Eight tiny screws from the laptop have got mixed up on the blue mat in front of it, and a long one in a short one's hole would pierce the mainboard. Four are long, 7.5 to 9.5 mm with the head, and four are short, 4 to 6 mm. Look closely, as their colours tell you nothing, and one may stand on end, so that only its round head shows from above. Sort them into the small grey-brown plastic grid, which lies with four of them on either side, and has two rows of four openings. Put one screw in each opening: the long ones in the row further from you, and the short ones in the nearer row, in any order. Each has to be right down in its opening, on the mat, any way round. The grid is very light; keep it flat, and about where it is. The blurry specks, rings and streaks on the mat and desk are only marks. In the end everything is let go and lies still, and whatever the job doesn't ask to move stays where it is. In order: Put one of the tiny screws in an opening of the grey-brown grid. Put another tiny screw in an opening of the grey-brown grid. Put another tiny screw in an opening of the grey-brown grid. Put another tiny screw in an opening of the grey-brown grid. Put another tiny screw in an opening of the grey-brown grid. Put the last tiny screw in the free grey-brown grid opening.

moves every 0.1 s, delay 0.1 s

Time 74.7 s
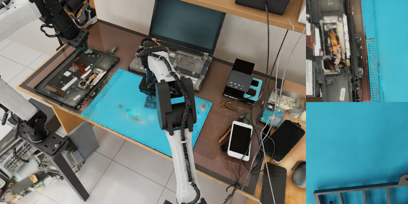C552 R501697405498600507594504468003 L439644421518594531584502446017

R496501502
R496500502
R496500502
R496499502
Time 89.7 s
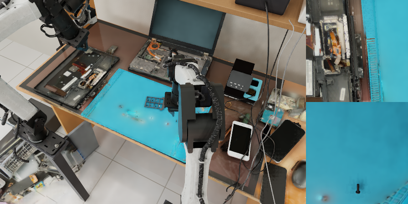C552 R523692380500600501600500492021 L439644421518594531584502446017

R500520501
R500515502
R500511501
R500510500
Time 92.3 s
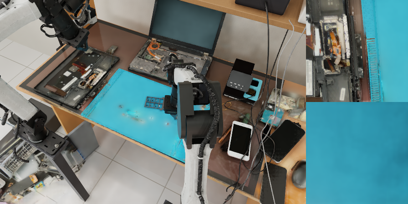C552 R523696381500600499599500490003 L439644421518594531584502446017

R483486526
R477493531500500501498
R470496533
R468496532500499501498
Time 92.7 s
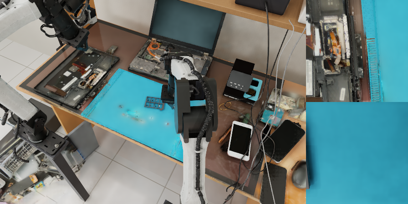C552 R520693393500600502599500488003 L439644421518594531584502446017

R471494526
R474493521
R481496511
R486500503
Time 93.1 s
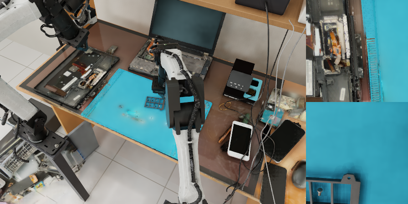C552 R512694405499600505599501489003 L439644421518594531584502446017

R491505494497500500498
R493507494
R494507496499499500498
R494507498
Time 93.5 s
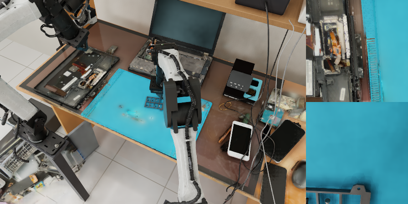C552 R511696404500600501599500488003 L439644421518594531584502446017

R493502501
R493501501
R493500500
R493498501
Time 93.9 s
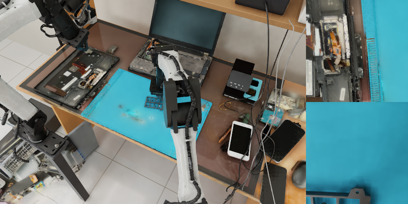C552 R511698404500600501599500488003 L439644421518594531584502446017

R493499501
R493498501
R494498500
R496498500
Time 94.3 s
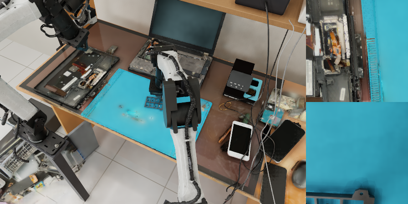C552 R510698404500600501599500489003 L439644421518594531584502446017

R498497500
R500496501
R501496501
R501496501
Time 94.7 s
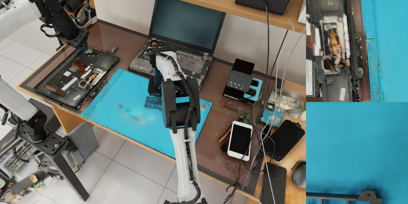C552 R509699404500600501599500489003 L439644421518594531584502446017

R501496501
R500495501
R500495501
R500495501
R500496501
R500496501
R500496501
R500496501
R500496501
R500496501
R500496501
R500496501
R500496501
R500496501500500500515
R500496501500500500515
R500497500500500500511
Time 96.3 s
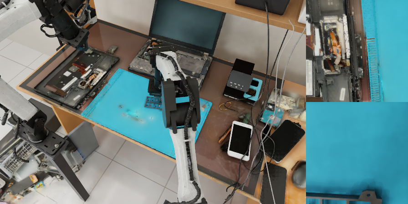C552 R509698404500600502599501489011 L439644421518594531584502446017

R501500498
R501491498500500500500
R501480499
R500470499502501500500
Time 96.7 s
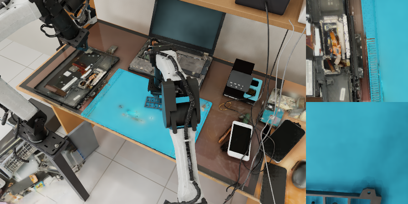C552 R509697405500600502599501489016 L439644421518594531584502446017

R500463500504501501500
R500463490501503500500
R499464484498505500500
R498472484497505500500
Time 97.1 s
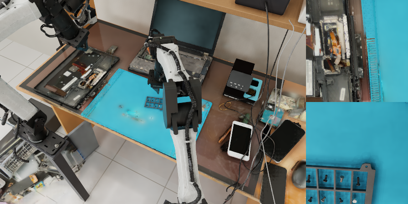C552 R509685405499600506599502488016 L439644421518594531584502446017

R497480484496505500500
R497491487496503500500
R497498492497502500500
R498500495
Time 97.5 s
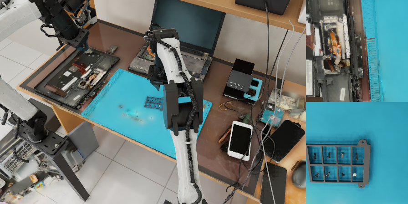C552 R509679401499600505599502483016 L439644421518594531584502446017

R498501498
R498501498
R498501498
R498501498
R498501498
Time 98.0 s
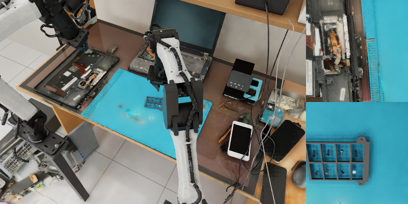C552 R509678401499600504598501482016 L439644421518594531584502446017

R499502499
R500502499
R501502499
R501502499
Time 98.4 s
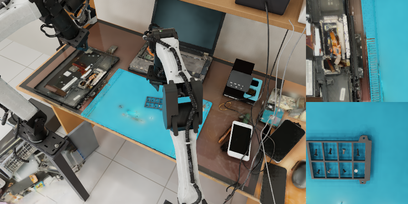C552 R508678401499600504598502483016 L439644421518594531584502446017

R501502500
R501502500
R500502500
R500502500
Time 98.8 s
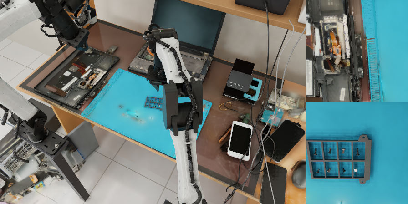C552 R508678401499600504598501483016 L439644421518594531584502446017

R500502500
R500502500
hold
hold
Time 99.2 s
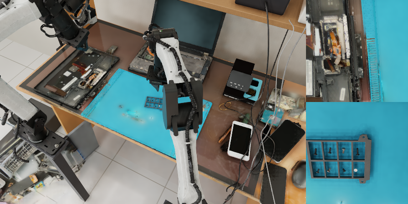C552 R508678401499600504598501483016 L439644421518594531584502446017

hold
hold
hold
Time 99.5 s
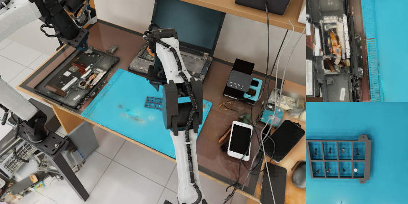C552 R508678401499600504598501483016 L439644421518594531584502446017

hold
hold
hold
hold
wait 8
done
